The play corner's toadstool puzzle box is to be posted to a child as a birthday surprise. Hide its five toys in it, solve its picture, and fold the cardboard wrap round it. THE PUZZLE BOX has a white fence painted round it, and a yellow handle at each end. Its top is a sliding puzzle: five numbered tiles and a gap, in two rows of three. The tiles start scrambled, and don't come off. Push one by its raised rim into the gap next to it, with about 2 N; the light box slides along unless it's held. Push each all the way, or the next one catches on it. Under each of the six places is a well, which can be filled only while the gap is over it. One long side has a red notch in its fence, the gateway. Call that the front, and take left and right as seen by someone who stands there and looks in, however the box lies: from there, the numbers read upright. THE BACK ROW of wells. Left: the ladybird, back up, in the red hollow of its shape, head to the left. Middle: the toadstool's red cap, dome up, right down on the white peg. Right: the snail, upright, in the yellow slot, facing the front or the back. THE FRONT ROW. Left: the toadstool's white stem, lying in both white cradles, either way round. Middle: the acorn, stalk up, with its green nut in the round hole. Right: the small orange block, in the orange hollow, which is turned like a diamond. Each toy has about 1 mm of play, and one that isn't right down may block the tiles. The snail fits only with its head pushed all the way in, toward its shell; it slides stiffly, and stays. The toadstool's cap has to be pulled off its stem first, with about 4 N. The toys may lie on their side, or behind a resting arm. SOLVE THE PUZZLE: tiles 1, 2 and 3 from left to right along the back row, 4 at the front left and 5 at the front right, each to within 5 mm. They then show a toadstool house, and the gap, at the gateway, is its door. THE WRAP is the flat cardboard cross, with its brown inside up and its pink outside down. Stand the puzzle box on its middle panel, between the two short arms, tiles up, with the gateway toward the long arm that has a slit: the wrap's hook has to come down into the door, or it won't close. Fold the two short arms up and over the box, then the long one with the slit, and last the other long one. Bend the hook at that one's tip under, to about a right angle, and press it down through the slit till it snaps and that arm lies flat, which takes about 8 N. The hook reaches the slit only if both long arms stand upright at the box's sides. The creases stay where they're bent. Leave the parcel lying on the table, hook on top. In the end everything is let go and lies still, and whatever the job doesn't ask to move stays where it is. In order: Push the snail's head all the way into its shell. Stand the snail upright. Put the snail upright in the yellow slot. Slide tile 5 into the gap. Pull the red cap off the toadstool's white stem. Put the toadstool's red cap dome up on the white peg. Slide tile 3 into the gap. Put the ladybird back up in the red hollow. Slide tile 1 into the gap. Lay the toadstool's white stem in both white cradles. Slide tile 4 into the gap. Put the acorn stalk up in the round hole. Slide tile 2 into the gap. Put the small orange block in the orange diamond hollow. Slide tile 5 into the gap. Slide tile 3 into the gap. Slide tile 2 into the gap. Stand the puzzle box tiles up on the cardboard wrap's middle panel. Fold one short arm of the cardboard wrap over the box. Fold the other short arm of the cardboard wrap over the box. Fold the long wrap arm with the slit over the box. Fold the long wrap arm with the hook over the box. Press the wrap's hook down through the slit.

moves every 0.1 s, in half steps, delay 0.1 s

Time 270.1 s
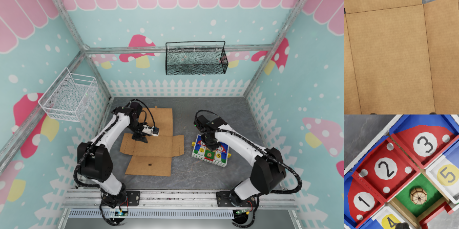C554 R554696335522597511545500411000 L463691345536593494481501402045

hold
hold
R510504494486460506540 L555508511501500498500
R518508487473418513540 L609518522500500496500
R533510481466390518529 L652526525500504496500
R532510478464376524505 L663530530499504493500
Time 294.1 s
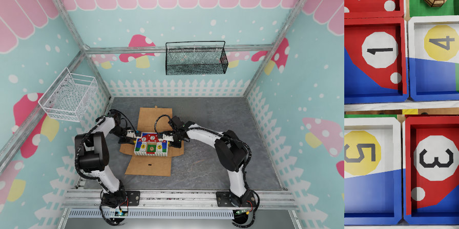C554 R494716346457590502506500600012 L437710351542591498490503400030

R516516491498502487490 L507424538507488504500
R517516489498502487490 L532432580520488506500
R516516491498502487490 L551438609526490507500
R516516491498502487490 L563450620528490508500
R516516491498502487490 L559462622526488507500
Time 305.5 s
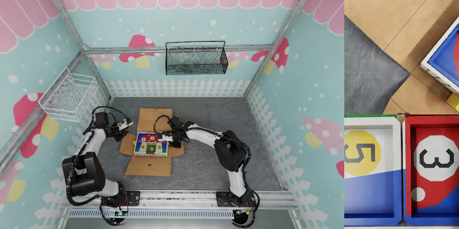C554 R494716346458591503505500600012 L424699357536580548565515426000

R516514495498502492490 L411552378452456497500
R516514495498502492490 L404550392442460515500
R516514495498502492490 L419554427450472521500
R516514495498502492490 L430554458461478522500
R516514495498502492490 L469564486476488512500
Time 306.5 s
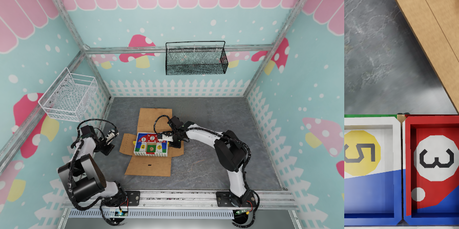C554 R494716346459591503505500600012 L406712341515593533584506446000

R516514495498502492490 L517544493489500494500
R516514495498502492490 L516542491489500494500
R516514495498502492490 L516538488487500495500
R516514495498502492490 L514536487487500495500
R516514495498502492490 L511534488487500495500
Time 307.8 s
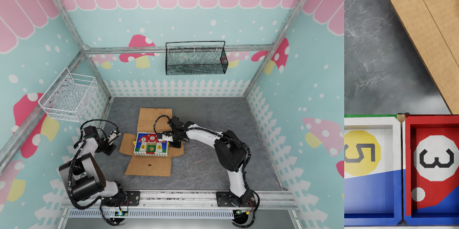C554 R494716346459591503505500600012 L407714342515593533584505446000

R516514495498502492490 L511528488489502494500
R516514495498502492490 L509516491493502496500
R516514495498502492490 L504506497
R516514495498502492490 L504502497
R516514495498502492490 L503502499
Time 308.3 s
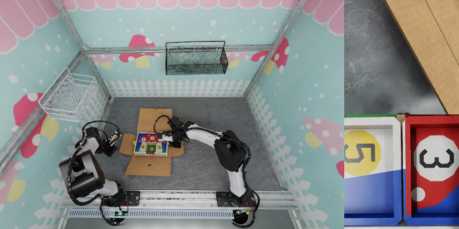C554 R494716346459591503505500600012 L408717340517594529584501446000

R516514495498502492490 L504502497
R516514495498502492490 L504502497
R516514495498502492490 L503502499
R516514495498502492490 L503502499
R516514495498502492490
R516514495498502492490 L502502496
R516514495498502492490 L501502498
R516514495498502492490 L503502499
R516514495498502492490 L501502498
R516514495498502492490
R516514495498502492490
R516514495498502492490 L516494495496498498500
R516514495498502492490 L532486490495494497500
R516514495498502492490 L544474490495494497500
R516514495498502492490 L546462486496494498500
R516514495498502492490 L545456488498492499500
R516514495498502492490 L545458488498492499500
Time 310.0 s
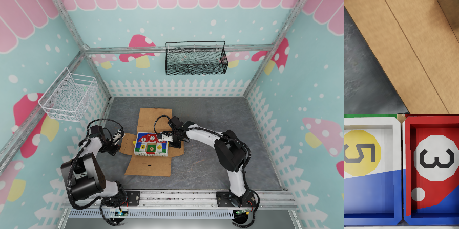C554 R494716346459591503505500600012 L415713340517594528584501446000

R516514495498502492490 L552460487497494496500
R516514495498502492490 L561462487497496494500
R516514495498502492490 L567464488496496491500
R516514495498502492490 L566464487495496493500
R516514495498502492490 L561466492498494495500
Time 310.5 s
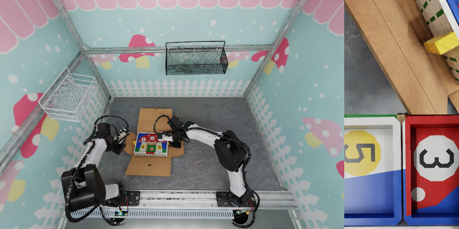C554 R494716346459591503505500600012 L425708339517595528584501446000

R516514495498502492490 L557466494499494497500
R516514495498502492490 L549468497502494496500
R516514495498502492490 L544470498503496495500
R516514495498502492490 L538470502505496496500
R516514495498502492490 L538468505506496494500
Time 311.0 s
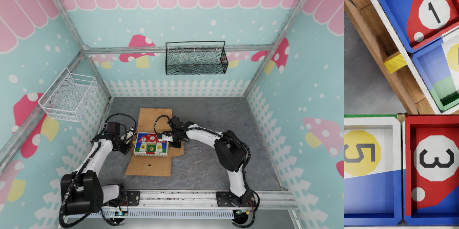C554 R494716346459591503505500600012 L434706338516595526584501446000

R516514495498502492490 L550470504506500492500
R516514495498502492490 L561470505507502490500
R516514495498502492490 L554472504507506488500
R516514495498502492490 L543476505506506485500
R516514495498502492490 L524486506504502488500
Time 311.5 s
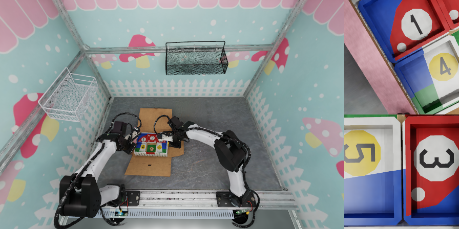C554 R494716346459591503505500600012 L439705338514595527584503446000

R516514495498502492490 L520494504504502488500
R516514495498502492490 L519500503503502490500
R516514495498502492490 L517508502503502490500
R516514495498502492490 L516514500500502491500
R516514495498502492490 L514520499500502491500
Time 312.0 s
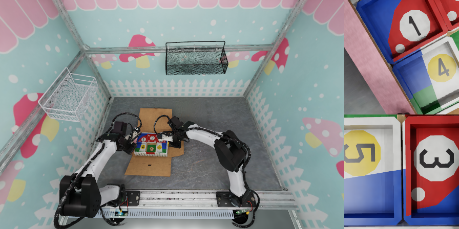C554 R494716346459591503505500600012 L439706338515595528584503446000

R516514495498502492490 L507520495498500495500
R516514495498502492490 L502524492496498498500
R516514495498502492490 L500524487492498498500
R516514495498502492490 L500524482489498499500
R516514495498502492490 L500524479488498501500
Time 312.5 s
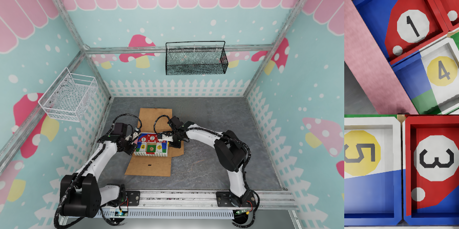C554 R494716346459591503505500600012 L439707338516595528584502445000

R516514495498502492490 L498528474487498500500
R516514495498502492490 L498532470484498500500
R516514495498502492490 L498538465481498501500
R516514495498502492490 L498538465481498501500
R516514495498502492490 L498538465481498501500
R516514495498502492490 L497536467481498501500
R516514495498502492490 L497536467481498501500
R516514495498502492490 L498538465481498501500
R516514495498502492490 L498536465481498501500
R516514495498502492490 L497536467481498501500
R516514495498502492490 L497536467481498501500
R516514495498502492490 L498538465481498501500
R516514495498502492514 L497538467481498501500
R516514495498502492511 L497538467481498501500
R516514495498502492508 L497536467481498501500
R506496506 L498538465481498501500
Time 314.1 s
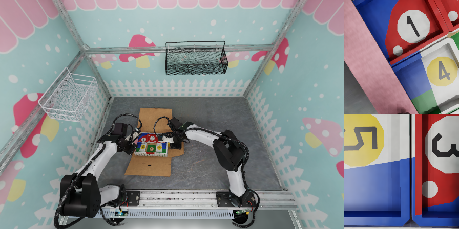C554 R497720344465594499506503600023 L440707338516595528584502445000

R498484508503502506500 L497536467481498501500
R495482509505502507500 L497536467481498501500
R497482505503502506500 L497538467481498501500
R500484504502502505500 L497536467481498501500
R507464499501500503500 L497536467481498501500
R515446497 L496536466481498501500
R513420505503500506500 L497536467481498501500
R510396512506502510500 L497538467481498501500
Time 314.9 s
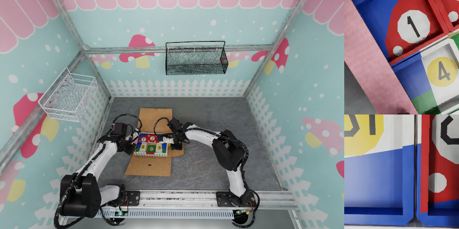C554 R499719342468595497506505600022 L440707338516595528584502445000

R524398522515508524500 L497538467481498501500
R542404536524516536500 L496536466481498501500
R564422532523520537500 L498536465481498501500
R565436530523520537500 L497536467481498501500
R555444529523518537500 L497536467481498501500
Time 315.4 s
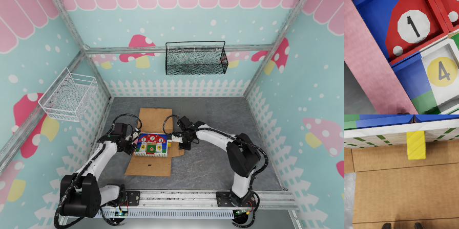C554 R513712341464593502516504599022 L440707338516595528584502445000

R526448528522512535500 L497536467481498501500
R527450530523512533500 L496536466481498501500
R532452533525512534500 L497538467481498501500
R540456528524512531500 L497536467481498501500
R530470534524512527500 L496536466481498501500
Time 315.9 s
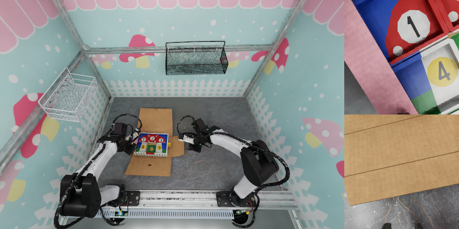C554 R527713339458590508529505596022 L440707338516595528584502445000

R509484539524508524500 L497536467481498501500
R492482536523502521500 L498536465481498501500
R471484537521500520500 L496536466481498501500
R458482541522498518500 L496536466481498501500
R452488538518500517500 L497536467481498501500
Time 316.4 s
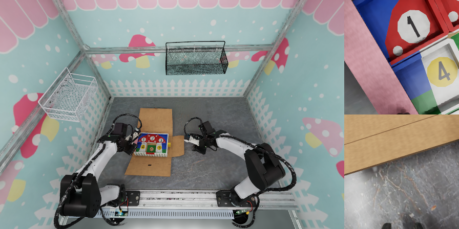C554 R530716341455588513533502595022 L440707338516595528584502445000

R460490533515500515500 L497536467481498501500
R465488531515500515500 L497536467481498501500
R470484531515500515500 L496536466481498501500
R469486529513500514500 L496538464481498501500
R470484527514500512500 L497536467481498501500
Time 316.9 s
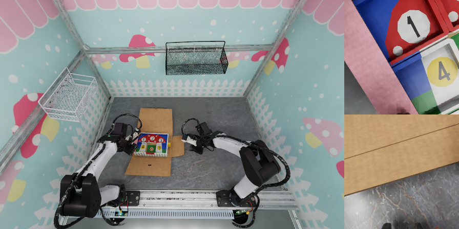C554 R527719341454588513532503595022 L440707338516595528584502445000

R470484527514500512500 L496538464481498501500
R471482530514500512500 L497538467481498501500
R475484530514500512500 L496538466481498501500
R475482530514500512500 L497536467481498501500
R477480531514500512500 L498538465481498501500
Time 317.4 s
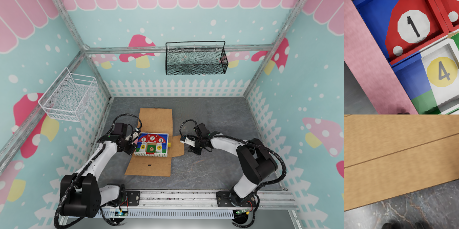C554 R525721341454588512531504595022 L440707338516595528584502445000

R480480530514500512500 L497536467481498501500
R480480528515500510500 L496536466481498501500
R481480526513500509500 L497538467481498501500
R483480527513500509500 L497536467481498501500
R483480527512500511500 L498536465481498501500
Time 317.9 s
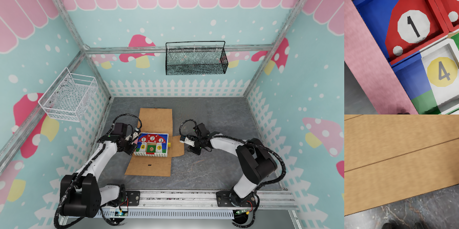C554 R524721341454588512531503595022 L440707338516595528584502445000

R483480527512500511500 L497536467481498501500
R483480527513500509500 L496538466481498501500
R483480527512500511500 L497538467481498501500
R483480527512500511500 L496536466481498501500
R483480527512500511500 L498536465481498501500
R483480527512500511500 L496538466481498501500
R483480527513500509500 L497536467481498501500
R484480526513500509500 L498536465481498501500
R487480520511500508500 L496536466481498501500
R488480518510500507500 L497536467481498501500
R490482515508500506500 L497536467481498501500
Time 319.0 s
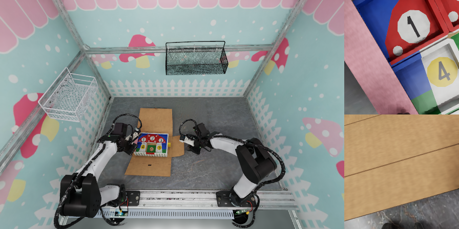C554 R523721342453587514531502595022 L440707338516595528584502445000

R490482515508500506500 L497536467481498501500
R490482515508500506500 L496538466481498501500
R490482515508500506500 L496536466481498501500
R490482515508500506500 L497538467481498501500
R490482515508500506500 L497536467481498501500
R491484513506500506500 L497536467481498501500
R492484511506500506500 L496538466481498501500
R494486508504500505500 L497538467481498501500
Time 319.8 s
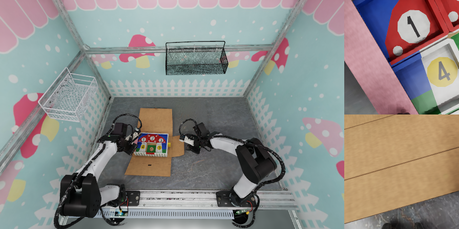C554 R523720343452586515531500595022 L440707338516595528584502445000

R494488506 L498536465481498501500
R494488506 L496538466481498501500
R495488504 L496538466481498501500
R495488504 L496536466481498501500
R495488504 L497536467481498501500
R495488504 L497538467481498501500
R495488504 L496536466481498501500
R495488504 L496536466481498501500
R495488504 L497536467481498501500
R497488505 L497536467481498501500
R495488504 L496538466481498501500
R495490504 L496536466481498501500
R495490504 L497536467481498501500
R497490505 L498538465481498501500
R497490505 L497536467481498501500
R498490504 L496538466481498501500
R498490504 L496536466481498501500
R498490504 L497536467481498501500
R498490504 L498536465481498501500
R498490504 L497536467481498501500
R496490503 L496536466481498501500
R496492503 L496536466481498501500
R498496504 L498536465481498501500
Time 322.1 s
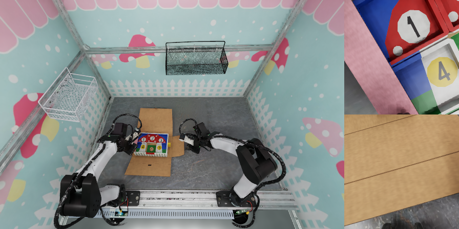C554 R522719344451585516531500595022 L440707338516595528584502445000

R498496504 L498536465481498501500
R498496504 L496538466481498501500
R499496502 L496538466481498501500
L497538467481498501500
R499496502 L497536467481498501500
L496536466481498501500
L496538464481498501500
R490490502498500499492 L498536465481498501500
R480484499496502498492 L498538465481498501500
R471474498496502498488 L496536466481498501500
R468476492495502497490 L496538464481498501500
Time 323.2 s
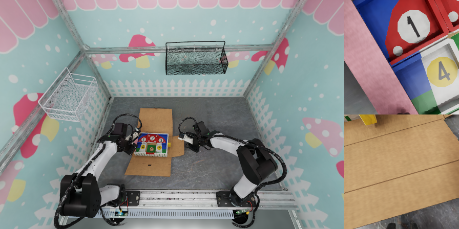C554 R519715345449584517531499595009 L440707338516595528584502445000

R471476491495502497493 L498536465481498501500
R468470496 L497536467481498501500
R462466498 L496536466481498501500
R462468498 L496536466481498501500
R462472500498504495500 L497536467481498501500
